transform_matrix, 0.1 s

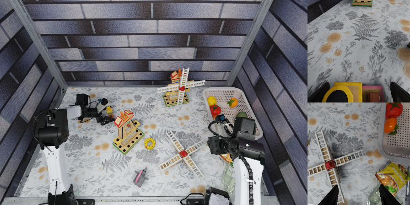R 214 -326 200, 54 10 -84, 16 -99 -1, 60. L 497 200 24, 32 -81 -49, -93 -36 -1, 93. Camera -120 -59 874, 64 0 -77, 0 -100 0
right matrix: 0.827 0.162 0.539 0.214 0.130 -0.987 0.097 -0.326 0.547 -0.010 -0.837 0.200; gripper: 0.060
left matrix: 0.171 -0.932 0.321 0.497 -0.463 -0.363 -0.808 0.200 0.869 -0.010 -0.494 0.024; gripper: 0.093

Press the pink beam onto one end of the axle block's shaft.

right matrix: 0.813 0.171 0.556 0.217 0.136 -0.985 0.105 -0.326 0.566 -0.010 -0.825 0.202
left matrix: 0.184 -0.932 0.312 0.494 -0.459 -0.362 -0.811 0.198 0.869 0.006 -0.495 0.021
